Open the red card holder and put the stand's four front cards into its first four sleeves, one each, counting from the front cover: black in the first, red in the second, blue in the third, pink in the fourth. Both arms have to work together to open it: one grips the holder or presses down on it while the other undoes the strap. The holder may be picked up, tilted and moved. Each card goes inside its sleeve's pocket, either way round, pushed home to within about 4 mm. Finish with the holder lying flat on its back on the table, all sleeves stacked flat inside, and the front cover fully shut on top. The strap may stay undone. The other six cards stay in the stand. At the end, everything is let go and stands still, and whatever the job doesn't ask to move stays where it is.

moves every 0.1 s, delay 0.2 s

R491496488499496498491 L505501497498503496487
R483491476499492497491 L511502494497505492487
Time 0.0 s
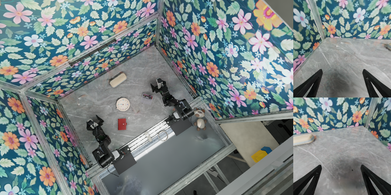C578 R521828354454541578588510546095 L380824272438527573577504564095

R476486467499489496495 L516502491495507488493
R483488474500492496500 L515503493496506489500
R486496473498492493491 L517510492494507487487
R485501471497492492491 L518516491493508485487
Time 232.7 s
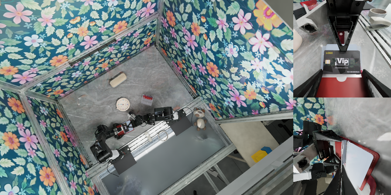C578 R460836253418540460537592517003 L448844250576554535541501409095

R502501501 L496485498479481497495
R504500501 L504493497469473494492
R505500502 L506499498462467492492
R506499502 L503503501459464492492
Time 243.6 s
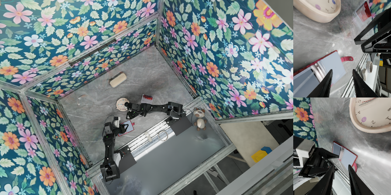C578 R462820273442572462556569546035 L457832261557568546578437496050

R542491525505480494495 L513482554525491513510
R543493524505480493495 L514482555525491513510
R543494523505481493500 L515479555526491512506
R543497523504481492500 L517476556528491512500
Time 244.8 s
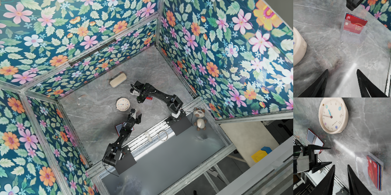C578 R488816308471590466541544580031 L483837287535564569594474477067

R543508525504483488500 L527457554532494508500
R543508524503484488500 L526457553531494508500
R541508522502485489500 L524456550530494506500
R534506513500488491500 L516457542526494504500
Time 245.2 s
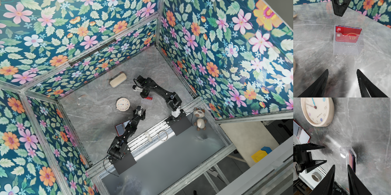C578 R497818320482594472533533589031 L492837297529556578595490472067

R525506501498491493500 L510462538522494500500
R518507492496494494500 L506468535518494498500
R514507489495496495500 L506472534516495497500
R513508488494498496500 L506474531515495496500
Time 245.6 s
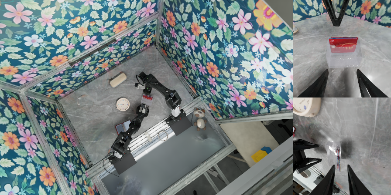C578 R503820328490597476526526593031 L498836305526549583596500470067

R512509488494498496500 L505472528515495496500
R512512487493499496495 L505469525515495495500
R512514487493499496495 L504467524515495495500
R512516487493499495500 L504466523515495495500
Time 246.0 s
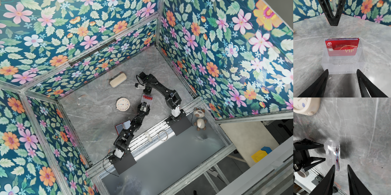C578 R504821328490597477524524594030 L500839308525548584595502470067

R512514487493499496500 L503466521514495495500
R511510487494499496500 L503468521514495495500
R512508487494500496500 L504469522514495496500
R512506487494500496500 L504469522514495495500
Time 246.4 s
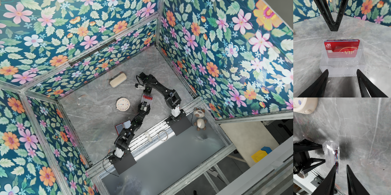C578 R504823328491597477524525594027 L500839310525547584595502470067

R512506487493500496500 L503468520513495495500
R512505487493500496500 L502467518513495495500
R510504488494500496500 L502467517513495495500
R508502489495499497500 L502467518513495495500
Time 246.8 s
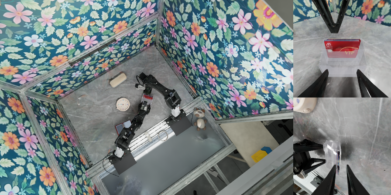C578 R504824328491597476524525594027 L501840311525547585596502471067

R505501492496499499500 L502467518513495495500
R503500495 L502469516513496495500
R500499497 L501476511510497496500
R499499499 L501484506507499497500
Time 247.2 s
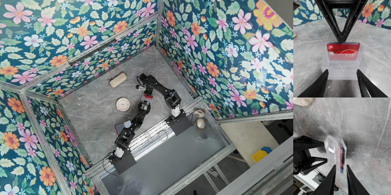C578 R507825325495596473524528593027 L501837313524543587596502473067

L502490503504500499500
L502494502
L501497500
L501499500
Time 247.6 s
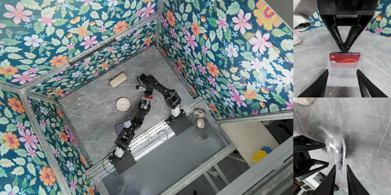C578 R507825325495596471524529593027 L501832315522537590597501475067

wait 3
R500503503
R500506505
R500512503
R498517500
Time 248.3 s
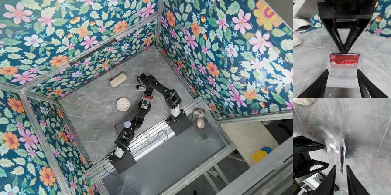C578 R507825325494596471524529593027 L501832315523536591597502475067

R497521497 L502501500
R495522497 L503501500
R494516500 L502502500
R493514499 L503503499
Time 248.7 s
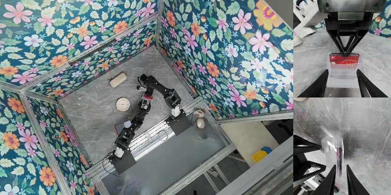C578 R508829324495595470525530592026 L501831316523536591597502475067

R492513499 L503505499
R493512498 L503505499
R494511498 L502505499
R494511499 L501507499
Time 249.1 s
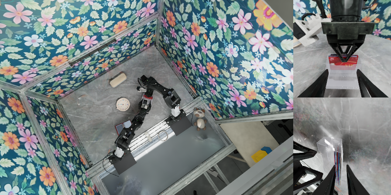C578 R508833324495595470524530592026 L502830316523535591597501475067

R494512498 L501508499
R494511499 L501507499
R495508501 L501506500
R496506502 L502503500
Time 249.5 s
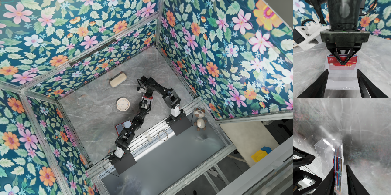C578 R507835323494595471524530592026 L503831316524535591597502474067

R497505503
R498505504
R498504504
R497504503 L498500501
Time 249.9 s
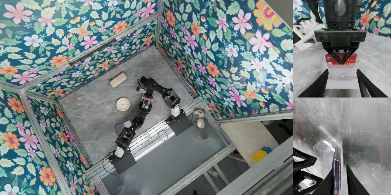C578 R507836323494595471524530592026 L504832316524537590596502473067

R497503503 L498500501
R497503503 L498500501
R497503503
R497503503
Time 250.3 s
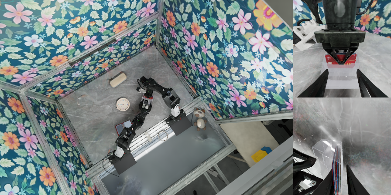C578 R507836323494595470524530592026 L503832316524537590596502474067

R498501502
R499500502
hold
hold
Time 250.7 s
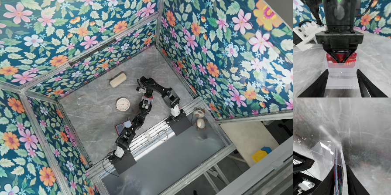C578 R506837323494595471524530592026 L503832316523537590597502474067

hold
L500503501
L500507501
L500508501
L500506500
R501500504 L500504500
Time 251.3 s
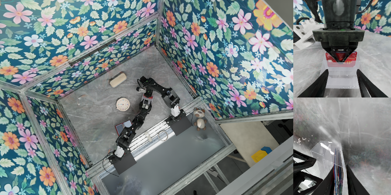C578 R506837323494595471524530592026 L503834316523537590597503474067

R501499506 L500506499
R501498506 L500506499
R501497506 L500506499
R503494506 L499506498
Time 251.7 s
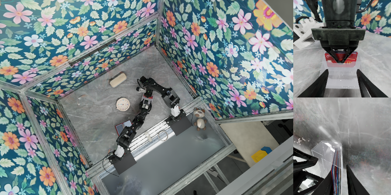C578 R506837324494596471524530592026 L503834316523535591597502475068

R503491506 L499506498
R504489505 L499506498
R504488505 L499506497
R504488504 L500506497
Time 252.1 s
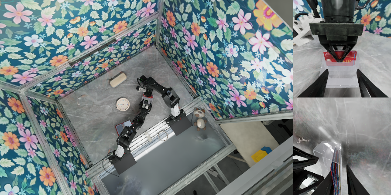C578 R506836325493596472525529592026 L503834316523535591597502475068

R504487504 L500506497
R504487504 L499506498
R505487504 L499506498
R505488503 L499506497
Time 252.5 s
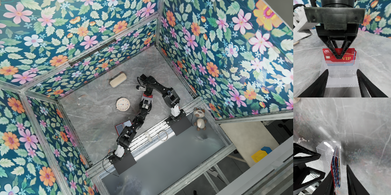C578 R506833327493596472525529592026 L504834317523535591597502475068

R504489503 L500506497
R503492501500499499495 L500506497
R502493499500499499495 L499506497
R501495497500499500492 L499506497
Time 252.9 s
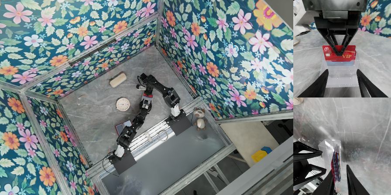C578 R506830327494596471525529592026 L504834317523535591597502475068

R500495495501499500492 L499505498
R500495494498499501492 L500506498
R499495494496500502493 L499505498
R500495495496500502494 L499505498
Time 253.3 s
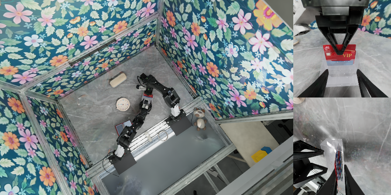C578 R507830326495595470525530592015 L504834316523534591597502475068

R499495495496500502495 L499505498
R499495495496500502495 L499505498
R499495495496500502506 L499505498
R499495495497500502500 L499505499
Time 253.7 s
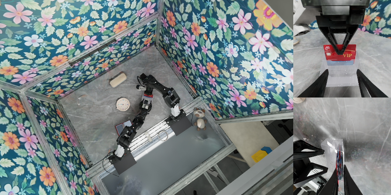C578 R507830326495595470525530592012 L504834316523534591597502475068

R499495495497500502500 L499505498
R499496495497500502500 L499505498
R499496496497500502500 L499505498
R498496496497500502500 L499505499
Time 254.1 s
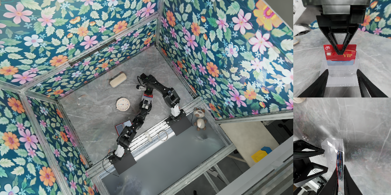C578 R507829326495595469525531592012 L504834316523534591597502475068

R498496496 L499505498
R498497497 L499505498
R498497497 L499505498
R498497497 L499505499
